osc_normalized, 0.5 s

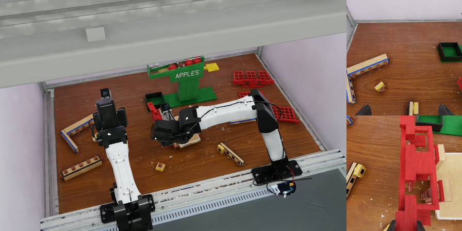R 189 109 166, 69 12 -71, 14 -99 -3, 21. L 254 303 263, 87 -5 -49, -4 -100 4, 65. Camera -598 311 1164, 65 -19 -74, -27 -96 1

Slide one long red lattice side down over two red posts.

[-0.002, 0.000, -0.002, 0.005, -0.002, 0.005, 1.00, 0.000, -0.001, -0.001, 0.000, 0.005, -0.003, -0.46]
